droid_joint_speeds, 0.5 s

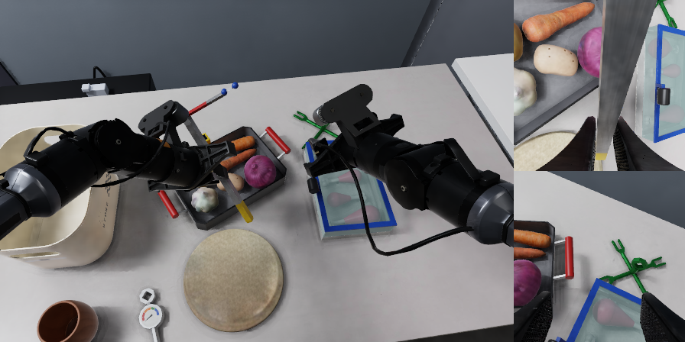R joints 20 85 -46 1 4 -12, 394 -206 190, 77 17 -61, 34 -93 17, 63. L joints -39 109 -80 -32 39 -13, 368 -5 152, 26 -55 -79, -5 -83 56, 12. Camera 60 -30 639, 53 -7 -85, -14 -99 0

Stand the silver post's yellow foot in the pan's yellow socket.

[0.02, 0.44, -0.30, -1.46, -0.42, 1.31, 0.38, 0.11, 0.11, -0.19, -0.10, 0.03, 0.61, 1.00]
